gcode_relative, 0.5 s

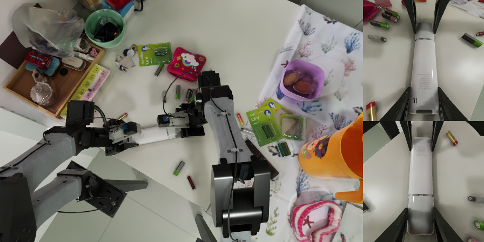R 295 90 20, -38 43 -82, 76 65 -1, 47. L 200 199 13, 46 -56 -69, -76 -65 2, 48. Camera 155 -8 758, 22 13 -97, 49 -87 0

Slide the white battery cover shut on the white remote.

T1 G91 G1 X-0.3 Y2.3 Z0.1 A0.0 B0.1 C0.0 S0.8
T2 G91 G1 X0.0 Y0.0 Z0.0 A-0.1 B0.1 C0.2 S4.4
